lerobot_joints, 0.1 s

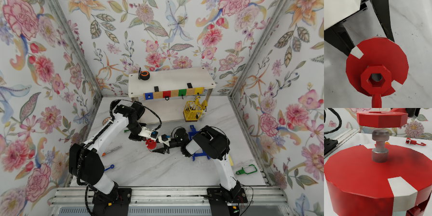R joints 40 126 47 70 -59 -10, 246 89 80, -15 99 -8, 99 15 4, 51. L joints -24 93 83 -77 18 85, 253 139 167, -6 -30 -95, -94 33 -4, 7. Camera -110 31 878, 64 1 -77, 0 -100 -1
{"right_j1.pos": 39.7, "right_j2.pos": 126.0, "right_j3.pos": 46.9, "right_j4.pos": 70.4, "right_j5.pos": -58.5, "right_j6.pos": -10.1, "right_grip.pos": 55, "left_j1.pos": -23.9, "left_j2.pos": 92.9, "left_j3.pos": 83.0, "left_j4.pos": -76.9, "left_j5.pos": 17.6, "left_j6.pos": 85.1, "left_grip.pos": 8}

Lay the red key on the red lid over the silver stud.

{"right_j1.pos": 39.7, "right_j2.pos": 126.0, "right_j3.pos": 47.0, "right_j4.pos": 70.4, "right_j5.pos": -58.5, "right_j6.pos": -10.1, "right_grip.pos": 12, "left_j1.pos": -24.0, "left_j2.pos": 92.6, "left_j3.pos": 82.1, "left_j4.pos": -75.6, "left_j5.pos": 17.5, "left_j6.pos": 85.0, "left_grip.pos": 0}
